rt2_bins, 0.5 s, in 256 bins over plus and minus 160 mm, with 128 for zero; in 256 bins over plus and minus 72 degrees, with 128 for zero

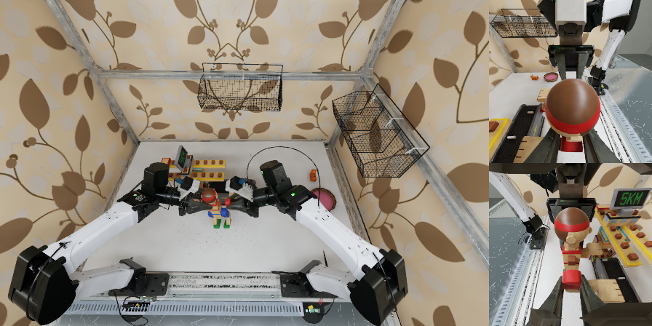R 203 -28 262, 4 89 -45, 100 -5 -1, 23. L 207 43 263, -6 -97 -22, -100 6 0, 31. Camera -112 -76 867, 63 1 -78, 1 -100 0

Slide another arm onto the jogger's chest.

0 129 135 127 128 128 128 255 128 128 128 128 128 128 238
